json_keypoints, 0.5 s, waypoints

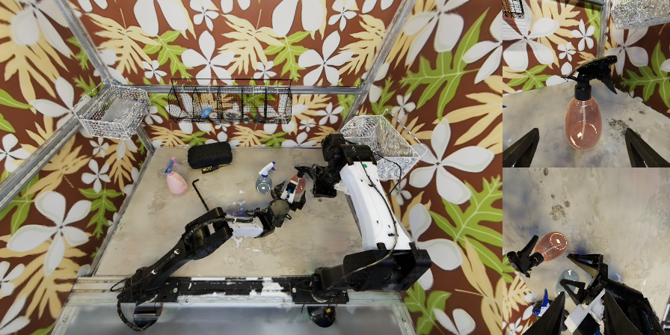R 290 -300 242, 18 1 -98, -96 20 -18, 42. L 371 -250 126, 85 -53 -2, -53 -85 -1, 93. Camera -48 -54 797, 62 -1 -78, 0 -100 1
{"right": {"points": [267.9, -301.1, 359.8, 319.6, -306.2, 247.3, 259.7, -294.0, 236.3]}, "left": {"points": [269.3, -186.7, 128.7, 341.4, -298.0, 125.5, 401.1, -201.7, 126.3]}}

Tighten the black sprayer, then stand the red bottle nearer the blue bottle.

{"done": true}
